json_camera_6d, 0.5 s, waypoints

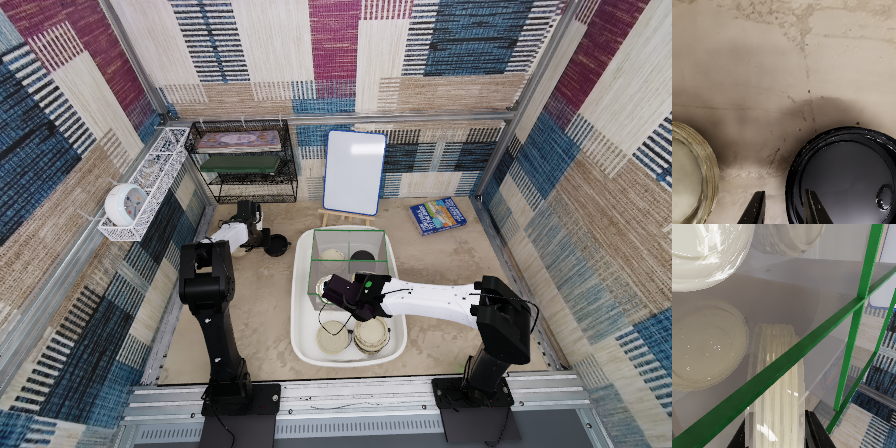R 92 173 841, 16 -13 98, 7 -99 -14, 24. L -275 65 1055, 1 21 98, 100 -3 0, 25. Camera 891, -2 -64 -77
{"right": {"position": [0.092, 0.173, 0.841], "rotation": [-0.984, -0.095, 0.153, 0.073, -0.987, -0.140], "gripper": 0.024}, "left": {"position": [-0.275, 0.065, 1.055], "rotation": [-0.030, -0.978, 0.206, 0.999, -0.032, -0.005], "gripper": 0.025}}

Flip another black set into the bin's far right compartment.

{"right": {"position": [0.091, 0.183, 0.864], "rotation": [-0.984, -0.099, 0.149, 0.076, -0.985, -0.154], "gripper": 0.010}, "left": {"position": [-0.274, 0.073, 1.067], "rotation": [-0.029, -0.979, 0.201, 0.999, -0.031, -0.008], "gripper": 0.026}}
